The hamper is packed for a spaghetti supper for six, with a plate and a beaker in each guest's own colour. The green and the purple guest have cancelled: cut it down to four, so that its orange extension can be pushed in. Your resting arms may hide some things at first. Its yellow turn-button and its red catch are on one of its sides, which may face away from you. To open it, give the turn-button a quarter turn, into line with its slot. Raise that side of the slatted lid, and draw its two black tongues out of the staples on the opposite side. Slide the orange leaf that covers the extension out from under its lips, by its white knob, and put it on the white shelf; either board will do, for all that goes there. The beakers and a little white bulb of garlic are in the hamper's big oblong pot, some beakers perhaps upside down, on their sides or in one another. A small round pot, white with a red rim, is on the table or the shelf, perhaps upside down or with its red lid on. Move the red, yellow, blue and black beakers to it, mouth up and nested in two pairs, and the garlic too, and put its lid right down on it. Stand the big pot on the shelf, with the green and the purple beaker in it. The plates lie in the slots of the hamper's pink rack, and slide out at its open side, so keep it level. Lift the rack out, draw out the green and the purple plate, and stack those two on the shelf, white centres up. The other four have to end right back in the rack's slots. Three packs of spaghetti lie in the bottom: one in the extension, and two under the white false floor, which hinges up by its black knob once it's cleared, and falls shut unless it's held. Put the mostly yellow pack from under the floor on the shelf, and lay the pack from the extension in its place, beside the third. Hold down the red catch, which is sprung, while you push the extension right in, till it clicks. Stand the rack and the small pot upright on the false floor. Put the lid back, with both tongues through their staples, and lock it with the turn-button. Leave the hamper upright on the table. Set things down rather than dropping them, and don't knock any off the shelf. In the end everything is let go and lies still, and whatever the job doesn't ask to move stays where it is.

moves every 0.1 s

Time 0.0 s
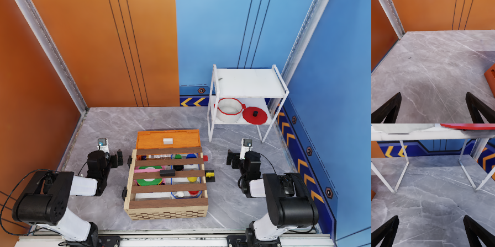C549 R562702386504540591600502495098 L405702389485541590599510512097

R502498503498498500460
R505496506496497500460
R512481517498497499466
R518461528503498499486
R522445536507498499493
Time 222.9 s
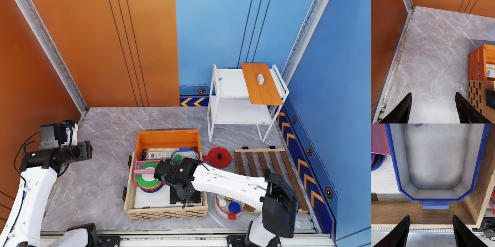C549 R496691325498600508600502503064 L396664366490577563599500516065

R500518501501501500500
R501517500
R501513501
R502513500
R503513500500501499500
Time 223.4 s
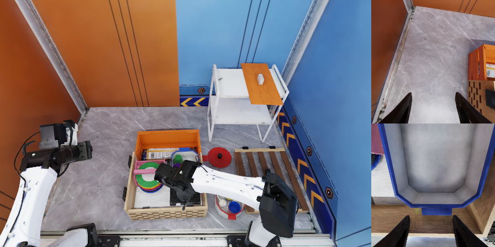C549 R496695325497600508600502503064 L396664366490577563599500516065

R506514499500501498500
R508514498499501497500
R507512498499501497500
R506510499
R505508499
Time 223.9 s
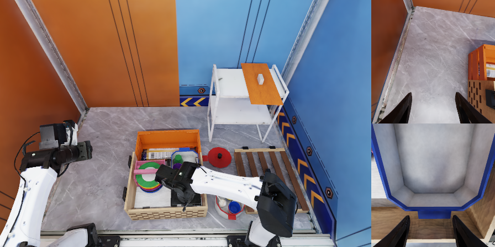C549 R497697325499600508600501503064 L396664366490577563599500516065

R504508499
R504508499
R504508498
R504506499
R502503500
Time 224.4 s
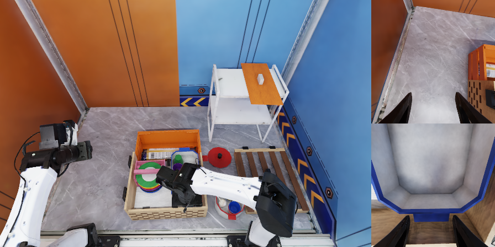C549 R498699324501600507600499503064 L396664366490577563599500516065

hold
hold
hold
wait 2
R497500511507501501500
R494501521513501502500
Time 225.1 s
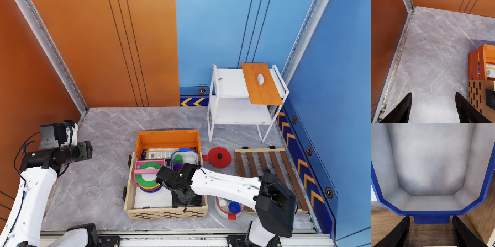C549 R497699325500600509600500502064 L396664366490577563599500516065

R494501525517501502500
R494501526519501502500
R494498527521501503500
R493495527524501503500
R493492526525502504500
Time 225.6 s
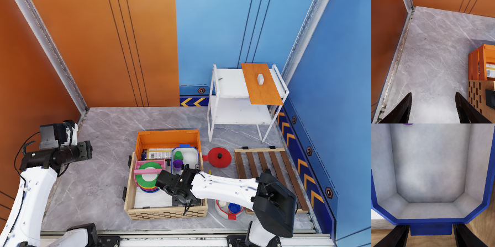C549 R497703331501596527600498503064 L396664366490577563599500516065

R492489526526502505500
R492487526526502506500
R492486526527502506500
R493486524526502505500
R493485523524502505500
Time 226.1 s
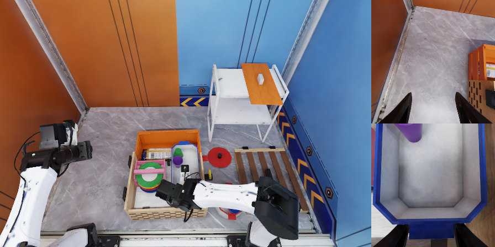C549 R497704336501587549600497503064 L396664366490577563599500516065

R495486517519502505500
R497488513514501504500
R498490508510501503500
R498490506508501503500
R498489504507501503500
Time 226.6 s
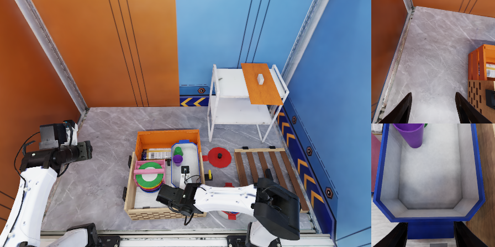C549 R498704338501582557600497503064 L396664366490577563599500516065

R497489502506501503500
R497489502505501503500
R497489502505501503500
R497489503504500503500
R497490503504500503500
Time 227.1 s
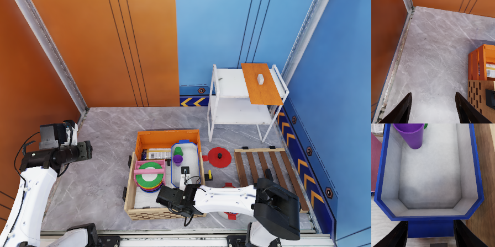C549 R498704338501582558600497503064 L396664366490577563599500516065

R497490503504500503500
R497490503504500503500
R498491502503500502500
R498494502
R499497502
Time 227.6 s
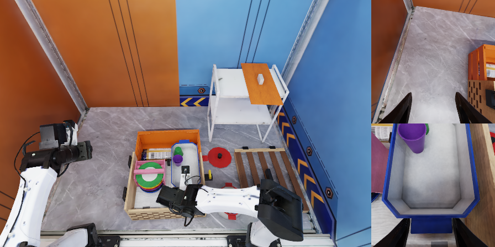C549 R497702338499580560600499503064 L396664366490577563599500516065

R499498502
R499498501
R499498501
R499498501
R499499501
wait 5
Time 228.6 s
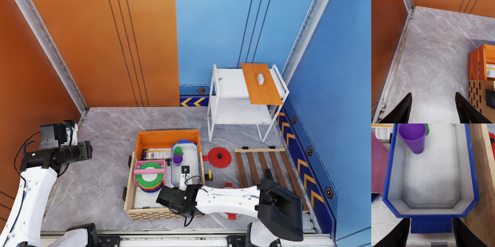C549 R497702338499580560600498503064 L396664366490577563599500516065

R499499501501500501460
R499499501501500501460
R499499500500500501460
R499499500500500501460
R499500500500500501460
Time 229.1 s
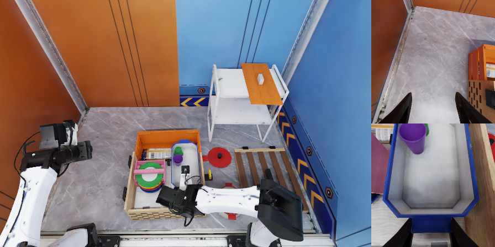C549 R497702338500580560600498503050 L396664366490577563599500516065

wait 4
R504488501502501498490
R509476502504501496490
R509464502505501496490
R508454502506501497490
R508445503506501497490
R511440503505501495490
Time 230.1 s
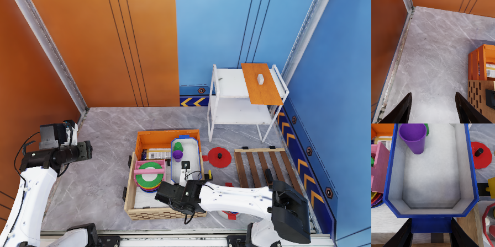C549 R498692338499579561600499503050 L396664366490577563599500516065

R516439502505501495490
R521439501504501495490
R536455499503500494490
R547469497502500493490
R553481495502499492490
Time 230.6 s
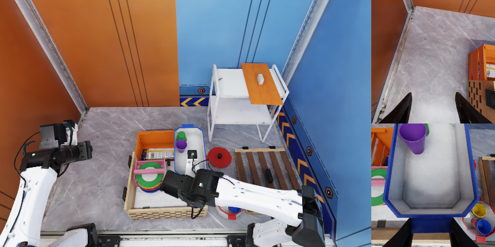C549 R504671336497578562600502503050 L396664366490577563599500516065

R556489494500499492490
R555495493499498492490
R552498493498498492490
R549497492498497494490
R547495493498496495490
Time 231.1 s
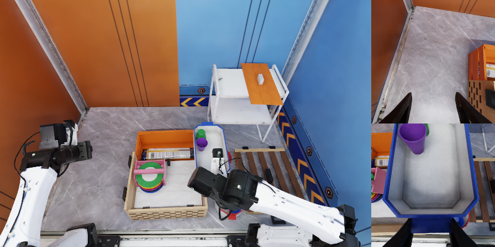C549 R524666334498578563600501501050 L396664366490577563599500516065

R534498494498495495490
R529496498498494496490
R526496501498493497490
R524493508499494499490
R521489513502493501490
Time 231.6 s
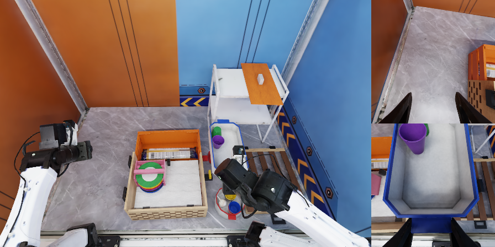C549 R539662334499578563600502499050 L396664366490577563599500516065

R513489518502492501490
R507488523503492502490
R500489527504492502490
R496487528505492502490
R490487524505491503490
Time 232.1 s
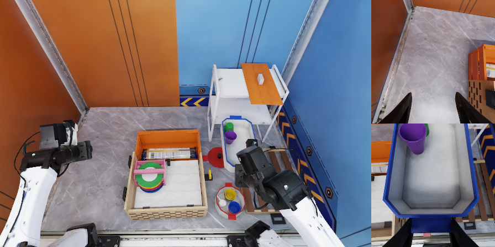C549 R549661339502579562600500496050 L396664366490577563599500516065

R490488523505492503490
R491487523505493504490
R491486521506494505490
R492486520505494504490
R492486519505494504490
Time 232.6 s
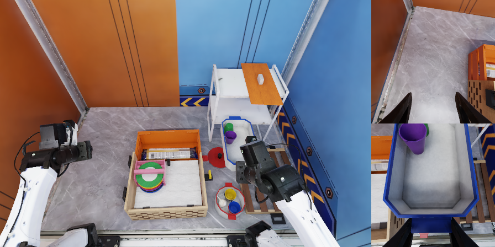C549 R551663342503581558600498498050 L396664366490577563599500516065

R491485518506495504490
R492484519506495504490
R493484519506496504490
R493484519506496505490
R494483518507497505490
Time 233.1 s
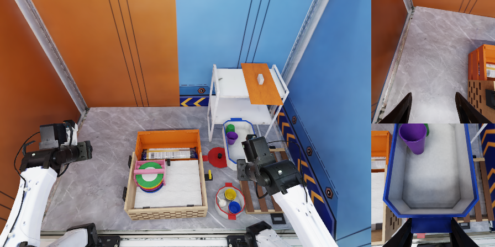C549 R552664343505584555600497497050 L396664366490577563599500516065

R494484518507498505490
R492484517507497505490
R491484517507497505490
R489483516508496505490
R489482515508496505490
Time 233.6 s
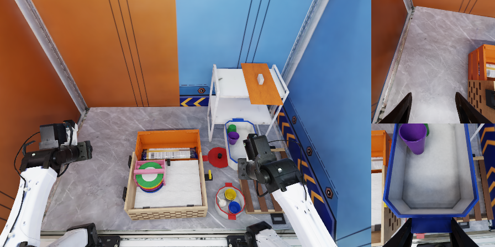C549 R554665344505584553600497495050 L396664366490577563599500516065

R489482515508496505490
R489482515508496505490
R490485514508496504490
R493490511506497503490
R496495507504499502490
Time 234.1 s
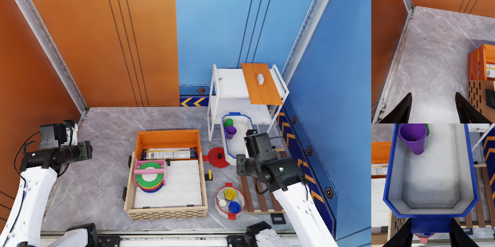C549 R551661347501581558600500498050 L396664366490577563599500516065

R498497504
R500499502
hold
hold
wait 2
R498498514502499500490
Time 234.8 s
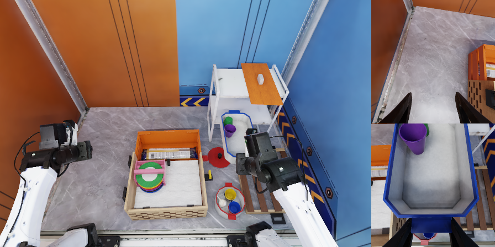C549 R551660348500580560600501498050 L396664366490577563599500516065

R496496529505497500490
R496496530506497500490
R496496536507497500490
R497497538506497500490
R499499544505498500490
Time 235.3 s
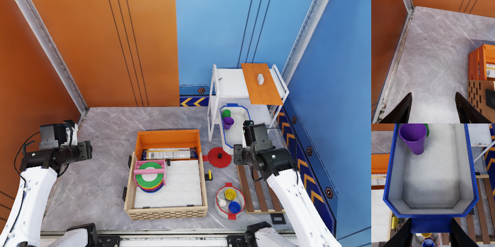C549 R551662360500579562600501499050 L396664366490577563599500516065

R500499547504499500490
R499496547504499500490
R498493547505499501490
R497493545505499501490
R498494543504499501490
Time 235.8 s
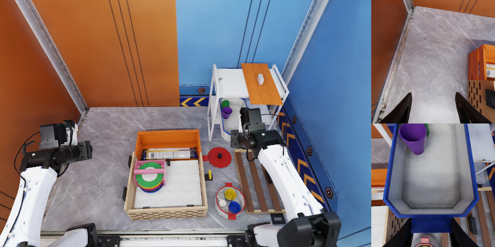C549 R552664378501578562600500498050 L396664366490577563599500516065

R498497536
R499499531501498500490
R498499527
R498498525
R498498524
